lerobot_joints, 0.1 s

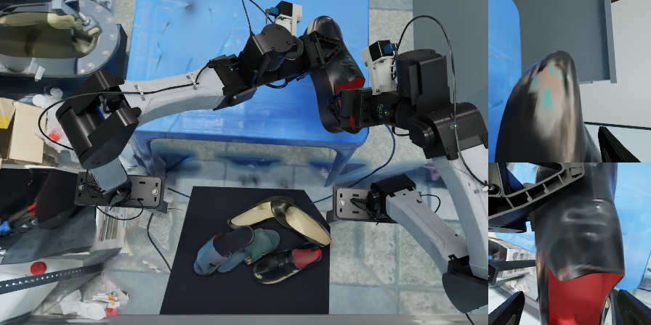R joints 21 48 55 -62 -17 14, 182 -188 710, 40 47 -79, 30 -88 -37, 92. L joints -56 102 67 17 5 -74, 289 -146 704, 45 -83 -32, -7 -39 92, 60. Camera -104 4 1455, 20 1 -98, 6 -100 0
{"right_j1.pos": 21.3, "right_j2.pos": 48.2, "right_j3.pos": 54.8, "right_j4.pos": -62.0, "right_j5.pos": -16.5, "right_j6.pos": 13.7, "right_grip.pos": 100, "left_j1.pos": -56.0, "left_j2.pos": 102.1, "left_j3.pos": 66.6, "left_j4.pos": 16.8, "left_j5.pos": 5.5, "left_j6.pos": -74.0, "left_grip.pos": 65}

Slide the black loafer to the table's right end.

{"right_j1.pos": 23.2, "right_j2.pos": 48.8, "right_j3.pos": 53.1, "right_j4.pos": -59.5, "right_j5.pos": -13.8, "right_j6.pos": 15.8, "right_grip.pos": 100, "left_j1.pos": -56.0, "left_j2.pos": 102.1, "left_j3.pos": 66.6, "left_j4.pos": 16.8, "left_j5.pos": 5.5, "left_j6.pos": -74.0, "left_grip.pos": 23}
